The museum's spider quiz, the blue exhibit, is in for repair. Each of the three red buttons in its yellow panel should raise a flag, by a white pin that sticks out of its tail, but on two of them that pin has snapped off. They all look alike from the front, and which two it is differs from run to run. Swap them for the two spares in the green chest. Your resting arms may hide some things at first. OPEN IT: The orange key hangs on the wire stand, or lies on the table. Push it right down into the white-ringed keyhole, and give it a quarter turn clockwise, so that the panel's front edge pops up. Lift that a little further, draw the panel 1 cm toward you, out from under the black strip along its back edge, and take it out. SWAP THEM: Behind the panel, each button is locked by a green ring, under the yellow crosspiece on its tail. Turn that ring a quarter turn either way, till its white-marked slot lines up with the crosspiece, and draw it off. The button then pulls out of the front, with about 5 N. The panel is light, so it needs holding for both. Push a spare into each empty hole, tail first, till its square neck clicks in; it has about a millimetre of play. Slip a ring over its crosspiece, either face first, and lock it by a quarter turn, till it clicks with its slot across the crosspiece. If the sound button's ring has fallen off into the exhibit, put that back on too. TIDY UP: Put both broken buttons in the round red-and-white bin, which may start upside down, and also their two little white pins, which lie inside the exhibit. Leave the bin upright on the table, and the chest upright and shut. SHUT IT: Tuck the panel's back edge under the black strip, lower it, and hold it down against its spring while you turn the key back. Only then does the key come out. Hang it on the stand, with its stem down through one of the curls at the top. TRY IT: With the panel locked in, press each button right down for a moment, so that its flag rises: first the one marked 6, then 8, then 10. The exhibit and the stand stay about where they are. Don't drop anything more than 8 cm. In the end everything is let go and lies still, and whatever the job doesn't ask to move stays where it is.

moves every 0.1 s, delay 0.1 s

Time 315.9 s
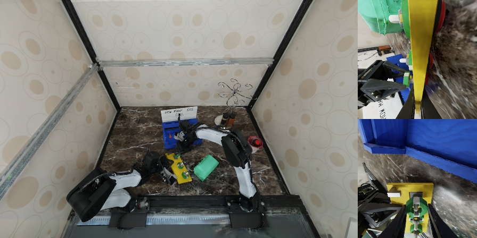C549 R496705353449583477575556534039 L489707340566558547449581471007

R497504497
R497504497
R498504498
R498504498
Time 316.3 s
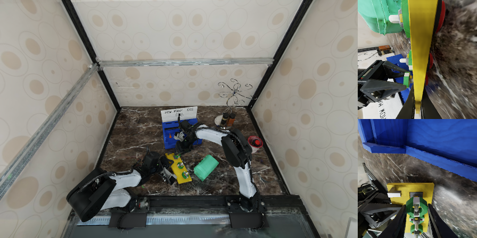C549 R495706353449583477575556534039 L489707340566558547449581471007

R498504498
R498504498
R499503498
R501503499
R501502499
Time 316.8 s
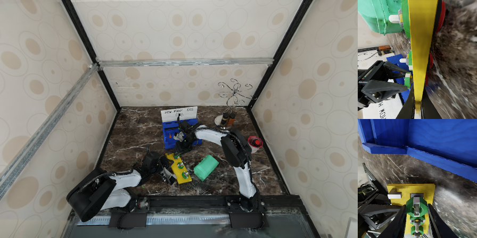C549 R495706353449583477575556534039 L489707340566558547449581471007

R501502499
R501502499
hold
hold
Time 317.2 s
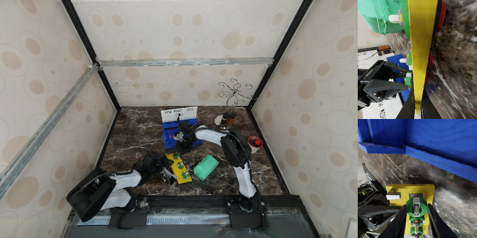C549 R495707353449583477575556534039 L489707340566558547449581471007

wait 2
R500500499
R499501499
R499502499
R498502499
R498501500
R499501500
hold
